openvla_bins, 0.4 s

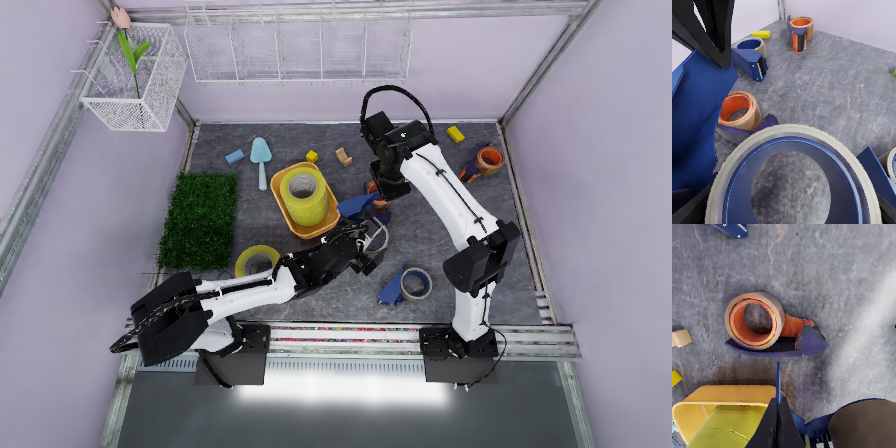R 132 -90 759, 5 23 97, 36 90 -23, 3. L 89 36 755, 65 -38 66, 66 72 -24, 92. Camera 851, -3 -38 -93

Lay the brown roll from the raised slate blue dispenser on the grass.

128 128 128 128 128 129 0 129 129 128 128 129 129 128
